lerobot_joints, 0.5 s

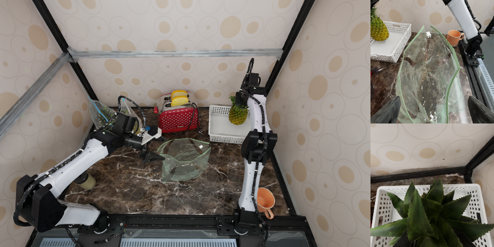R joints -6 135 142 -57 2 0, 589 -388 222, 61 -10 -79, -14 -99 1, 42. L joints -26 80 66 -36 53 40, 248 33 263, 0 -89 -46, -100 -2 4, 91. Camera -121 -71 878, 64 1 -77, 1 -100 -1
{"right_j1.pos": -6.3, "right_j2.pos": 134.7, "right_j3.pos": 141.7, "right_j4.pos": -57.4, "right_j5.pos": 1.7, "right_j6.pos": 0.0, "right_grip.pos": 45, "left_j1.pos": -26.0, "left_j2.pos": 80.5, "left_j3.pos": 66.5, "left_j4.pos": -35.6, "left_j5.pos": 52.6, "left_j6.pos": 40.1, "left_grip.pos": 98}

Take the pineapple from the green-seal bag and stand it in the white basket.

{"right_j1.pos": -6.4, "right_j2.pos": 135.8, "right_j3.pos": 137.4, "right_j4.pos": -54.1, "right_j5.pos": 1.7, "right_j6.pos": 0.0, "right_grip.pos": 86, "left_j1.pos": -27.9, "left_j2.pos": 77.5, "left_j3.pos": 55.9, "left_j4.pos": -20.6, "left_j5.pos": 48.6, "left_j6.pos": 34.2, "left_grip.pos": 55}
